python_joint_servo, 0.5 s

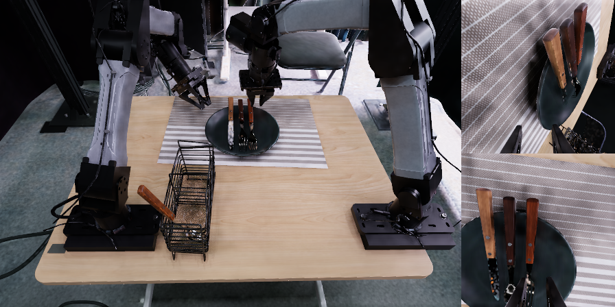R joints 45 120 101 -62 6 40, 324 -13 94, 18 2 -98, 8 -100 -1, 22. L joints -10 139 113 -87 40 34, 362 138 59, -41 -58 -71, -41 -58 71, 33. Camera -297 68 562, 67 -1 -74, -1 -100 1
right.servo_j([0.789, 2.098, 1.756, -1.082, 0.113, 0.694])
right.gripper.move(0.022)
left.servo_j([-0.171, 2.433, 1.968, -1.511, 0.696, 0.587])
left.gripper.move(0.033)

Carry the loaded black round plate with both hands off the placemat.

right.servo_j([0.790, 1.675, 1.168, -0.662, 0.022, -0.248])
right.gripper.move(0.027)
